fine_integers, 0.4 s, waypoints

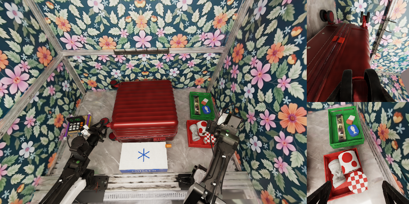R 235 -430 220, 66 -24 -71, -35 -94 0, 83. L 272 225 211, 94 -33 -7, 10 7 99, 47. Camera -135 -72 897, 64 0 -77, -2 -100 -2
23507,-43019,21978,27461,-4888,11254,8340,27194,22474,21066,13471,10571,8532,4694

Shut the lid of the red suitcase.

23514,-43024,21971,27464,-4889,11249,8376,27183,21829,21580,13887,9824,8931,9191
